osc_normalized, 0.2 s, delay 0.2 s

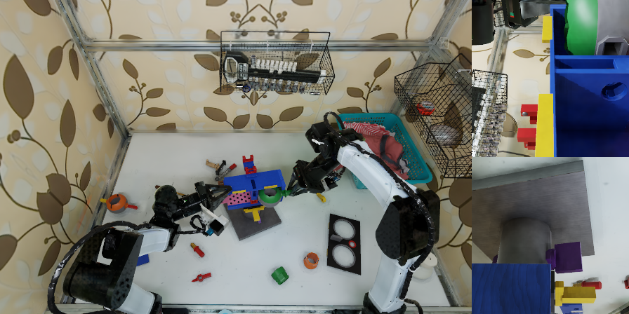R 334 -107 166, -8 50 -86, -98 -18 -1, 16. L 316 93 201, 43 -90 0, 0 0 -100, 3. Camera -120 54 893, 63 2 -78, 1 -100 -2

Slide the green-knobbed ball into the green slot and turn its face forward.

[0.033, 0.007, 0.001, 0.000, 0.000, 0.000, 1.00, 0.000, 0.000, 0.000, 0.000, 0.000, 0.000, 1.00]
